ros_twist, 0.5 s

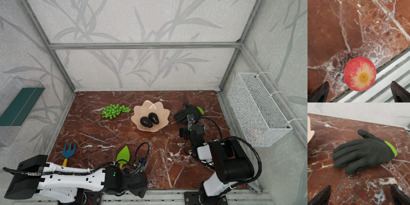R 380 -272 65, 89 -1 -45, 5 -99 13, 94. L 72 18 65, 28 -31 -91, -53 -84 13, 93. Camera -123 -59 886, 64 0 -76, 0 -100 -1

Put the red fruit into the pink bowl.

right_twist: {linear: {x: 0.000, y: 0.000, z: 0.000}, angular: {x: 0.00, y: 0.00, z: 0.00}}
right_gripper: {position: 0.094}
left_twist: {linear: {x: 0.008, y: -0.013, z: -0.035}, angular: {x: 0.00, y: 0.00, z: 0.00}}
left_gripper: {position: 0.094}
